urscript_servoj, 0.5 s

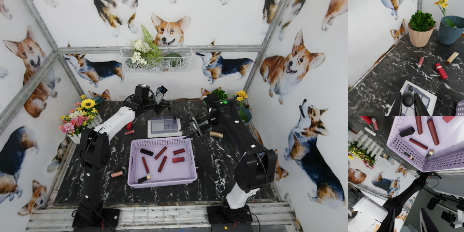R joints 11 95 93 -77 -56 66, 283 -99 266, -8 83 -56, -77 -41 -49, 34. L joints -24 123 108 -16 28 18, 518 -23 221, 49 -74 -46, -84 -54 -4, 16. Camera -129 -44 889, 64 -2 -77, -3 -100 0
servoj([0.1847, 1.6511, 1.6165, -1.3459, -0.9830, 1.1544]) # right
rq_move(162) # right
servoj([-0.4242, 2.1517, 1.8876, -0.2764, 0.4912, 0.3170]) # left
rq_move(210) # left

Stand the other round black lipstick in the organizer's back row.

servoj([0.1161, 1.5428, 1.5294, -1.4743, -0.9935, 1.0114]) # right
servoj([-0.4438, 2.3801, 2.2709, -0.6288, 0.4117, 0.3493]) # left
rq_move(254) # left
